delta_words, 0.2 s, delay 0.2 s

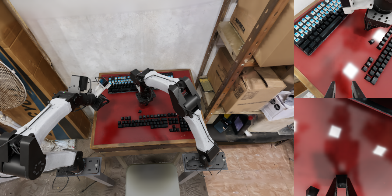R -16 836 507, 0 100 0, 91 0 41, 15. L -224 714 453, 46 77 45, 70 -1 -71, 26. Camera 853, -1 84 54, 100 1 0

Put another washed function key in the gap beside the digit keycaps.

R left 12 up 46 near 17 tipaway 3 ccw 20 tipleft 2 close 4 L left 27 up 8 near 12 tipnear 5 ccw 13 tipleft 5 open 1
